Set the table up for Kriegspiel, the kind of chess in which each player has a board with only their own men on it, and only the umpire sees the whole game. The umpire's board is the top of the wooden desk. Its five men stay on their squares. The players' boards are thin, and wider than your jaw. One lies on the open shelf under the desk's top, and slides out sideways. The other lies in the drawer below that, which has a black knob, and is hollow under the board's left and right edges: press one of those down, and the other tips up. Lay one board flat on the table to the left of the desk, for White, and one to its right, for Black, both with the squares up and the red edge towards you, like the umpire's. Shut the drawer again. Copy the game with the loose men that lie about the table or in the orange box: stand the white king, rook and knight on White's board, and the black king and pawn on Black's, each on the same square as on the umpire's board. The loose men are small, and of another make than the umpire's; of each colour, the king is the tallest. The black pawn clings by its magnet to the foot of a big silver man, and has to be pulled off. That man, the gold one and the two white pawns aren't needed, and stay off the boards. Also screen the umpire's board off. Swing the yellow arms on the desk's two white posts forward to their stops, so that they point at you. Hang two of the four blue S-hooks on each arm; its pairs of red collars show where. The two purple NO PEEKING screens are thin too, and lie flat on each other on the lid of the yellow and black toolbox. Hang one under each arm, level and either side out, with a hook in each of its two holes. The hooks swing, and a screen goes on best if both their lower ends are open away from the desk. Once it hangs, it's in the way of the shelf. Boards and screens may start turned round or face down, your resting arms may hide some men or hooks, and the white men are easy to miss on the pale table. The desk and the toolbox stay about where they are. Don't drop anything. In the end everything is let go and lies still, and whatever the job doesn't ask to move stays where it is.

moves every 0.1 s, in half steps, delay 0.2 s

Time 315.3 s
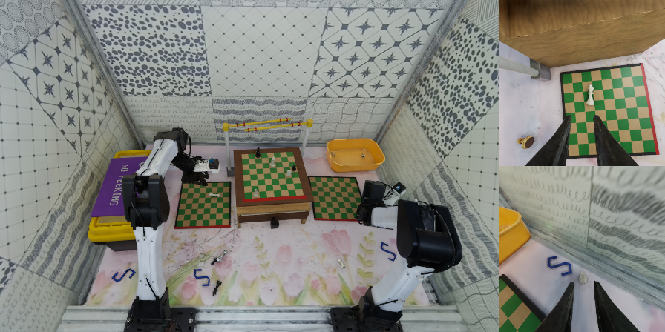C551 R636705371575550544551500414026 L459697391550587501491507401030

L520512473486504493500
L513508479488504495500
L507506484492502497500
L501506490494500500500
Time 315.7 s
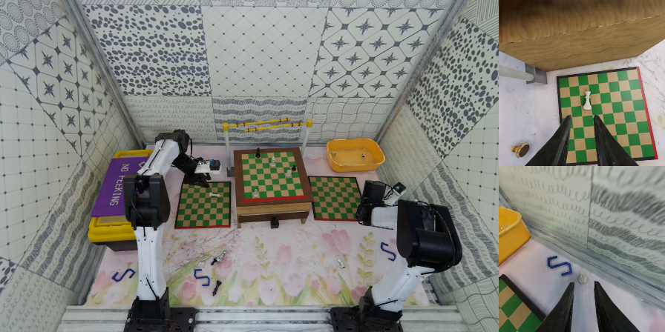C551 R636705371575550544551500414026 L462697389552585498489504401030

L498502496
hold
hold
hold
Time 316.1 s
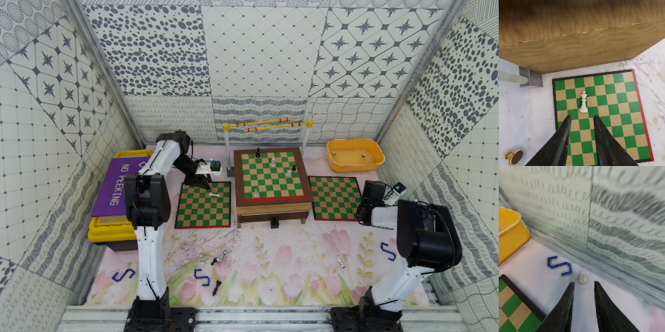C551 R636705371575550544551500414026 L462698387553585495489502401030

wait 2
L507526514506498500500
L516552525512498499500
L525574516510498501500
L530580508508498501500
